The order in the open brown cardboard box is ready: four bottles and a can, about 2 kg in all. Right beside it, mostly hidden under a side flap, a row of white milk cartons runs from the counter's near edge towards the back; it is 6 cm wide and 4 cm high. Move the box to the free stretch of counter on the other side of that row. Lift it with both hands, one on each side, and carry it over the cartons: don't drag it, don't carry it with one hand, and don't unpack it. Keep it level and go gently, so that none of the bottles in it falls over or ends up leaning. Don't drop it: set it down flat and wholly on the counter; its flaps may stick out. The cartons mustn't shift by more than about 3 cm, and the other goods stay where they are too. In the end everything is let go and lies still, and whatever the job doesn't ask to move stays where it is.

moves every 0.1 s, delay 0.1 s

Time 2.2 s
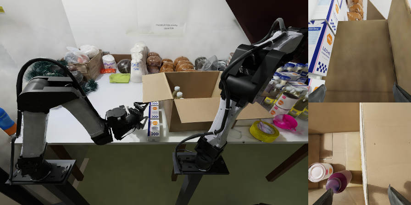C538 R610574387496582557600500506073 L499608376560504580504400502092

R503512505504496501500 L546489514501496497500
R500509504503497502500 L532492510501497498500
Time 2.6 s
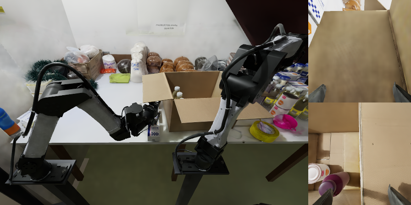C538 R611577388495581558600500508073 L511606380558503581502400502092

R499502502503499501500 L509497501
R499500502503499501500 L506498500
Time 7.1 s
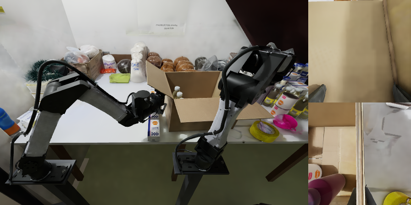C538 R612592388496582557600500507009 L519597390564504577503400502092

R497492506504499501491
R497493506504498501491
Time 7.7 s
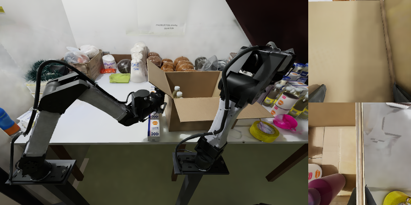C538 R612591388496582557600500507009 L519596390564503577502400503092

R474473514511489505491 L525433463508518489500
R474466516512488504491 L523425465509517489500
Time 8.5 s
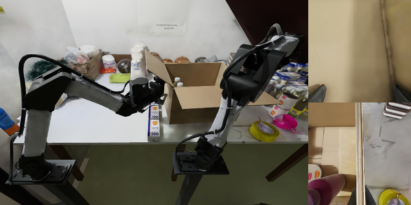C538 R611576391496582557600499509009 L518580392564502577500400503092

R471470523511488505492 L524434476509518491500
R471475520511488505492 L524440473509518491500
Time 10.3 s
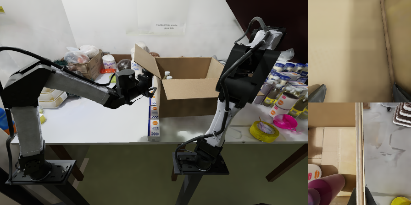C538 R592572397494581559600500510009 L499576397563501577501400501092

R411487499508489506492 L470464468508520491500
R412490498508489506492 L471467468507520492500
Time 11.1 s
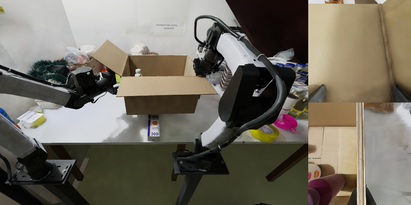C538 R550570396497581559600499506009 L457574399561500579500400500092

R423494498506494505492 L479480468507524497500
R425494499506495504492 L481482467507525497500
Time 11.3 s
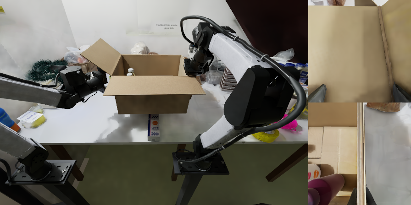C538 R540570395498580560600499505009 L447573400560499580500400500092

R426494501506496503492 L482486468506525498500
R426494505505496502492 L481490469505525500500
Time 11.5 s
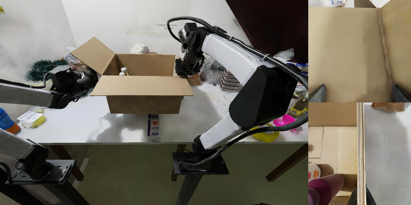C538 R530571393499580560600500503009 L437572400561499580499400499092

R426490508507496501492 L481491469504525501500
R428485510509497501491 L482491469505526501500
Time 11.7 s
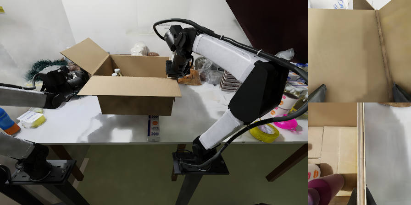C538 R520573392499582558600500502009 L427573400560500580499400501092

R429482511511497500491 L483491469505526501500
R431481512512497499491 L484495469504527502500
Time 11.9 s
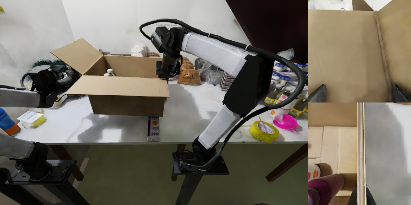C538 R510572391499582558600500501009 L417573400560500580499400501092

R434482513513497499491 L487497469504526502500
R438481514514498499491 L490499470503526503500
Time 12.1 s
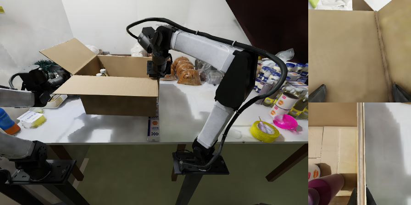C538 R500572391499582557600500501009 L407572399560500580499400500092

R444482515514498499491 L496502473502526503500
R448484516514499499491 L501505476501527503500
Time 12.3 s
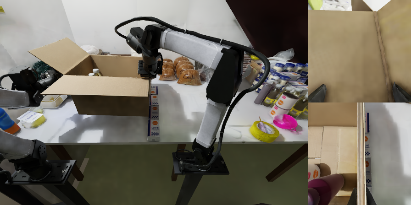C538 R492572390499582557600500502009 L399573398559500581499400501092

R454488518516499499491 L506511479502527503500
R458491519518499500491 L510514480502527503500
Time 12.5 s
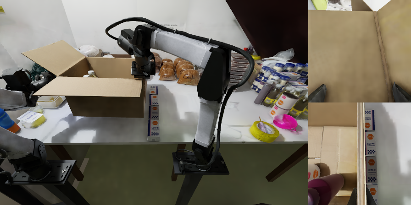C538 R486574390500583556600499502009 L393575398559500581498400502092

R468497519518499500491 L520521480502527503500
R475501519517499500491 L527528480501527503500
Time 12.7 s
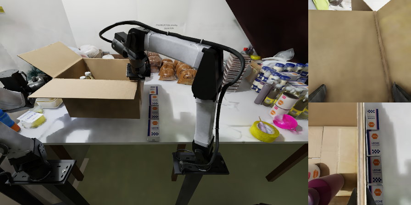C538 R482576390499583556600500502009 L389577398560499580498400501092

R482504518517499500491 L534532480500526502500
R486507516516499500491 L538538478499526502500
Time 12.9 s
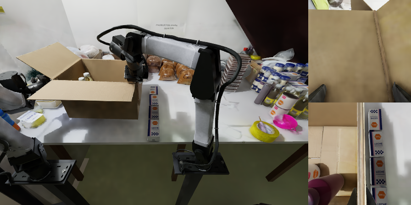C538 R480579391499582558600500502009 L387579399560498580499400499092

R489504515516499500491 L541539475498526501500
R491500512515499500491 L543537474497526501500
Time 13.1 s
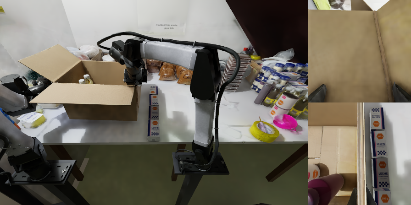C538 R480584392499582558600500501009 L386584400560498580499400498092

R491495512516499500491 L544533473497526501500
R491492512516499500491 L544530472497526501500
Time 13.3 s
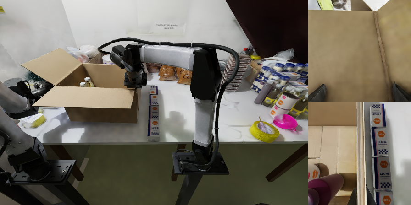C538 R480588391500582557600500501009 L386587400560499580499400499092

R491494512516498500491 L544531472497526500500
R491496511515497500491 L545533471496526499500
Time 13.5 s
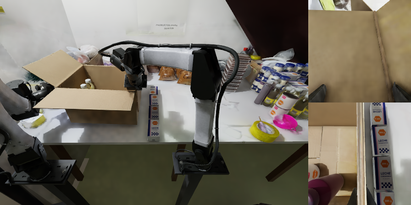C538 R480590391500582557600500501009 L386590400560499580499400499092

R497501510512497496491 L541533472492523497500
R502504509509497492491 L538530473489521495500
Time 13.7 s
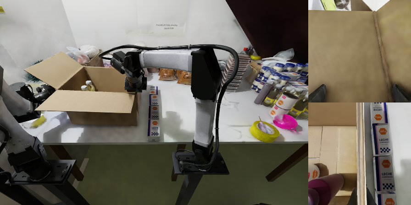C538 R480592392500581558600500501009 L386592400560499580499400499092

R501502509508497493491 L538526474490521495500
R501501509509497493491 L538525474491520496500
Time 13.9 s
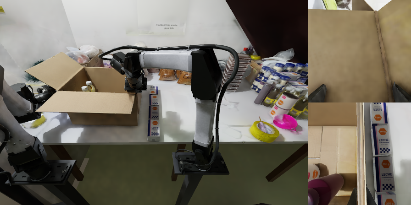C538 R480592392500581558600499501009 L386593400560499580499400500092

R500501509509497493491 L538524474491520496500
R500501509509497493491 L537524474491520496500
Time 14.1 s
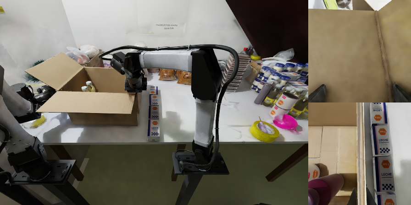C538 R480592392500581558600499501009 L386593400560499580498400500092

R500501509509497493491 L537523474492520496500
R500501509508497494492 L537521475493520496500
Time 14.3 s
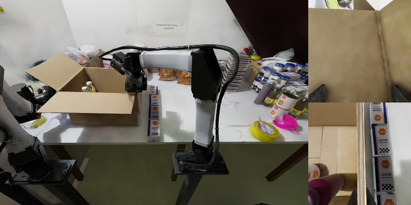C538 R480592392500581558600499501009 L387593400561500580498400501092

R500501509508497494492 L537521475493520496500
R500501509508498494492 L537521475492520496500
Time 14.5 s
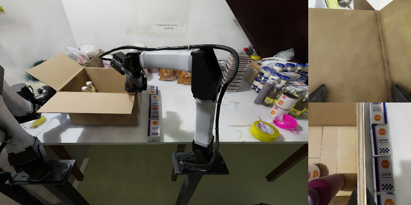C538 R480592391501581558600499501009 L387593400561500580498400501092

R500501509508498494492 L537521475492520496500
R500501509508498494492 L537521475493520496500
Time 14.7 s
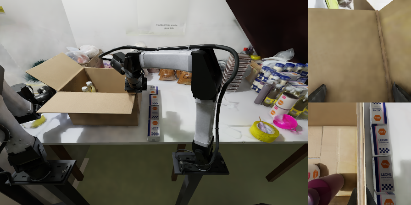C538 R480592391501581558600499501009 L387593400561500580498400501092

R502503510508498493492 L533526476492518496500
R504506510508499491492 L530531477490516495500
R510508513508500489492 L523536480488512494500
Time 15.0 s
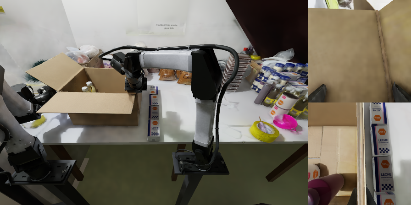C538 R480592391501581558600499501009 L387594399561500579497400502092

R515510515508501487492 L516540484487507493500
R519511517509502485540 L507542488487501493500
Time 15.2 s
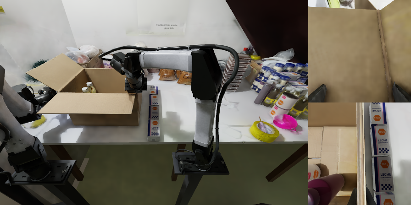C538 R480592391501581558600498501009 L387595399561500579497400503092

R523511519509504484540 L499544492486496493500
R520510517508503486540 L497546489485495494500
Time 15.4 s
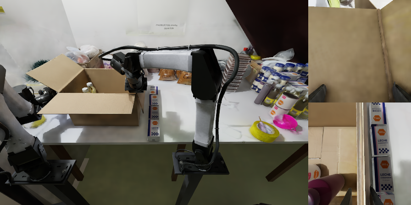C538 R480592392502581559600498501047 L387596399562500579497400503092

R516510514506502488522 L494546487485494496500
R515503512505502489515 L491547484486493499500
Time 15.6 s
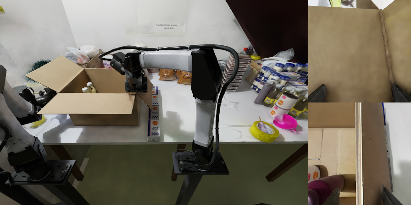C538 R480592392502581559600498501065 L386598399561502579496400506092

R515496511505502490500 L488544481489492503500
R512476505504501493500 L486541478491491506500
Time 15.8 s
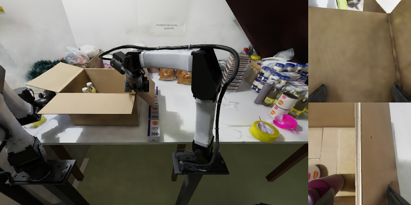C538 R481590391502581558600497501069 L384601397559506581497400509092

R507460500503501497500 L485540477492491507500
R502454497504501499500 L487541477492491507500
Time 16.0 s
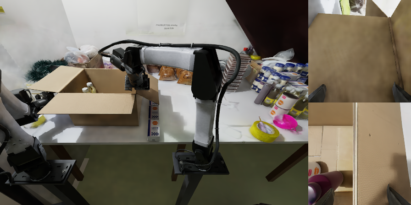C538 R481583388499584554600499503069 L381602396555509583502400509092

R501459497506502499500 L489541478491492506500
R504477503507503496500 L494539480491494503500
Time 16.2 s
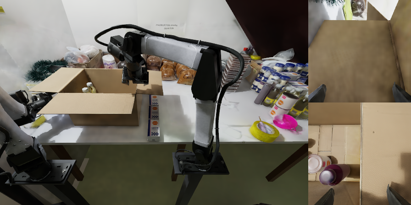C538 R479573383493585553600506504069 L379604394552512585506401510092

R505490509507504493500 L496537483491494502500
R509503516508504489500 L500537485491495499500
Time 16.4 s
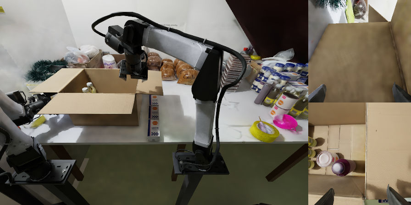C538 R478569380489585551599510505069 L377604393550513585511401508092

R509508521509504488500 L502536486490496496500
R511512523509504487500 L502536487489496495500
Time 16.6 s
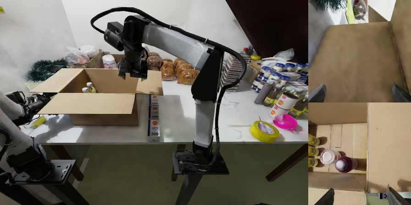C538 R477568379488585551599512505069 L377604392550513586513401507092

R511512524509504487500 L502535488489496494500
R511512524510504486500 L503535488489496494500
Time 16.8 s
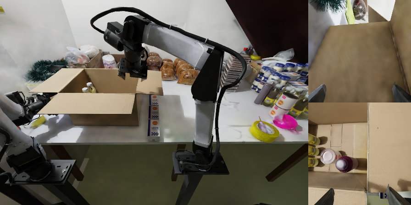C538 R477568379487585551599512505069 L377604392550513586513401507092

R512512525510504486500 L503535488489496493500
R513510524510505487500 L502531490489496494500
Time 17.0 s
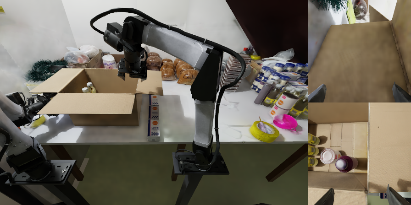C538 R476569380489585551599510504069 L378607391550515586511401510092

R514506520510504488500 L501522494492497496500
R514501517509504490500 L499511497496498498500
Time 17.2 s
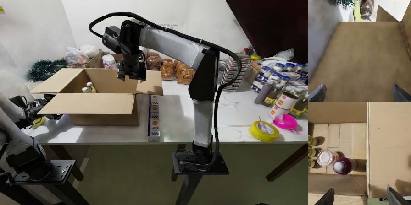C538 R477572381493585552600506504069 L378611390549518586508402516092

R512497514508503493500 L499506499
R510496511507503495500 L500503499
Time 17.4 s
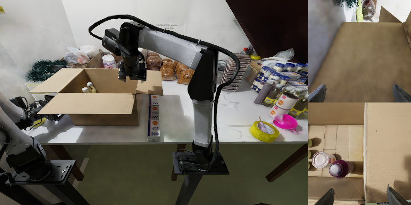C538 R478572383496584555600503504069 L377613389548519586508402517092

R507497507505502497500
R504497504503502498500
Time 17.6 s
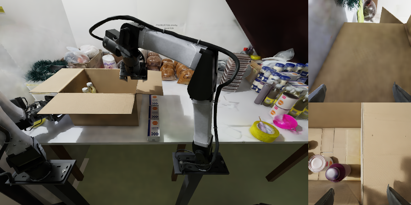C538 R479572384498582557600500503069 L377613389548519586507402517092

R502497502
R501498501
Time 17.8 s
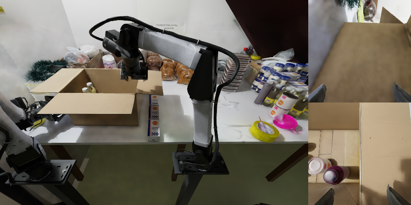C538 R479571385500581558600499502069 L377613389548519586507402517092

hold
hold
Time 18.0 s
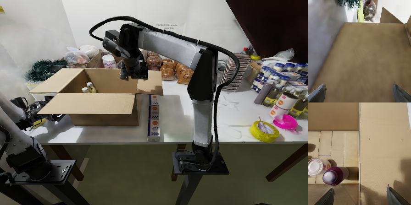C538 R480571385500581559600499502069 L377613389548519586507402517092

hold
R499498499
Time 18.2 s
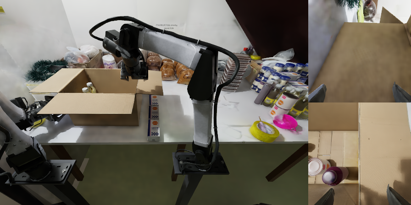C538 R480571385500581558600498502069 L377613389548519586507402517092

R499498500
R499498500
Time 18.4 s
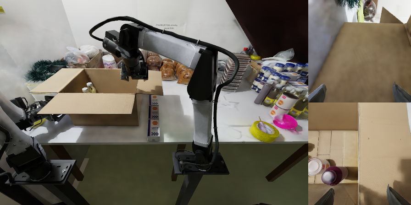C538 R480571385500581558600498502069 L377613389548519586507402517092

R499498500
R498499499
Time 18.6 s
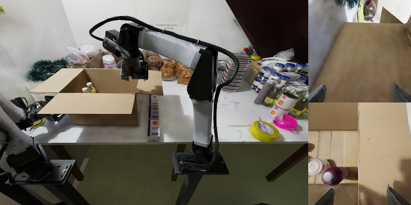C538 R480571385500581558600498502069 L377613389548519586507402517092

hold
hold
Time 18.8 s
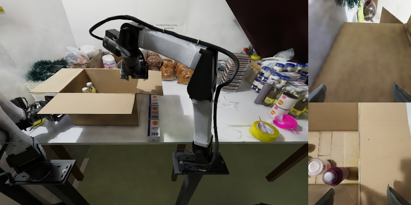C538 R480571385500581558600499502069 L377613389548519586507402518092

hold
hold
